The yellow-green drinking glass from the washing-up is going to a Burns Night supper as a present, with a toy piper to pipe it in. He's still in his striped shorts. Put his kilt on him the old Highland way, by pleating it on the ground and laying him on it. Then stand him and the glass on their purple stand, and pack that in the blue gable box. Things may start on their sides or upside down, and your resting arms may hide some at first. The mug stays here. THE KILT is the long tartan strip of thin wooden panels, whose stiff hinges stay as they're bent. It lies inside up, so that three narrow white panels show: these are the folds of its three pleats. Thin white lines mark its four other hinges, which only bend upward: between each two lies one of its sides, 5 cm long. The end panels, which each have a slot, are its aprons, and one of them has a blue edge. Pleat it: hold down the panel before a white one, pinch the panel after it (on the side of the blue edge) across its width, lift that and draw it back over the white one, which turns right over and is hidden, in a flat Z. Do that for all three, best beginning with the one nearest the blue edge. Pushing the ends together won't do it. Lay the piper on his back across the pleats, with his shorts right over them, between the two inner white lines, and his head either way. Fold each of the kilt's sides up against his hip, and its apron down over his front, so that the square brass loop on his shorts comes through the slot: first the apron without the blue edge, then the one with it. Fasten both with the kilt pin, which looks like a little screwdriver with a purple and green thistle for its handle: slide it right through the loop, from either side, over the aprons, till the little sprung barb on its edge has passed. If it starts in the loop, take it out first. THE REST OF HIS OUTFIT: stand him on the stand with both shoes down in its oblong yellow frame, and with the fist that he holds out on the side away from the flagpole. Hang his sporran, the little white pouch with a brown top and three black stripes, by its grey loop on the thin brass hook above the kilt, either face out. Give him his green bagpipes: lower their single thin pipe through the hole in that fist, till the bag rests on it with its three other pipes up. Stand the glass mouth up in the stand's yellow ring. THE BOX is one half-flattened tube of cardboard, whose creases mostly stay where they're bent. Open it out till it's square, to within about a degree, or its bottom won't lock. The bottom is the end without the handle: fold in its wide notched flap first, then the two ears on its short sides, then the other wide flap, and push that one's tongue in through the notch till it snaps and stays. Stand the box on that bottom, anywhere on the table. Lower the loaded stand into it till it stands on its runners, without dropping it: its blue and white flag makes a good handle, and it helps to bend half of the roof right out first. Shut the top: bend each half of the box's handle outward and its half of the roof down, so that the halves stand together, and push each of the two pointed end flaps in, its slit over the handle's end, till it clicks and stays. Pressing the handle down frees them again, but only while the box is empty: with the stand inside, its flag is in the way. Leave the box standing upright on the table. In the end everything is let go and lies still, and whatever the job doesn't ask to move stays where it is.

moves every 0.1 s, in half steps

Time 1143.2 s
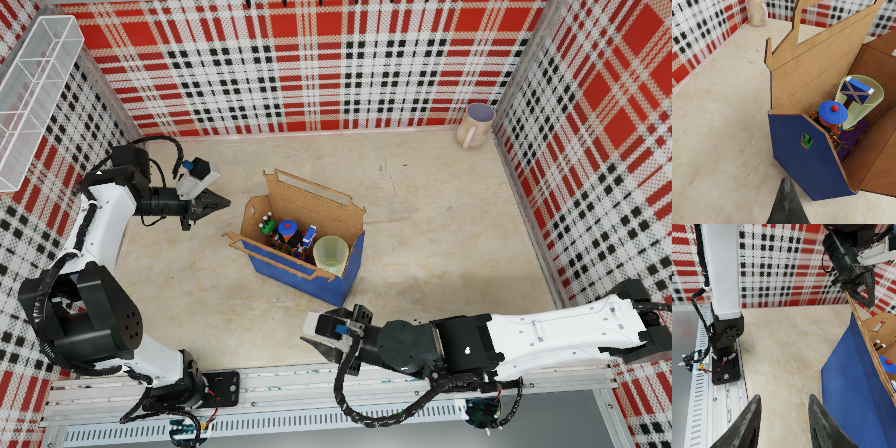C558 R486649292411532533528480594035 L442660361580550531538498407000

R490488537545538457500 L512478495506504494500
R488480535545532459500 L512478495506504494500
R488482533545530459500 L512478495506504494500
R490484535545528457500 L512478493504504494500
